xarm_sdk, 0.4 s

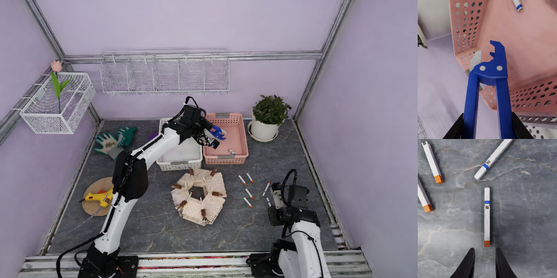R 172 -321 33, 41 6 -91, 13 -99 -1, 25. L 547 -64 138, 60 -51 -62, -29 58 -76, 47. Camera -136 -53 874, 64 -1 -77, -2 -100 0
right.set_servo_cartesian([172.3, -320.9, 32.7, -179.4, -24.5, 7.4])
right.set_gripper_position(229)
left.set_servo_cartesian([546.8, -63.6, 138.0, -129.2, 11.7, -139.9])
left.set_gripper_position(432)

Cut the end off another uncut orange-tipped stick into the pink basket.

right.set_servo_cartesian([181.2, -322.2, 44.1, -180.0, -26.7, 8.2])
right.set_gripper_position(234)
left.set_servo_cartesian([546.9, -63.7, 132.3, -130.0, 11.5, -140.1])
left.set_gripper_position(419)
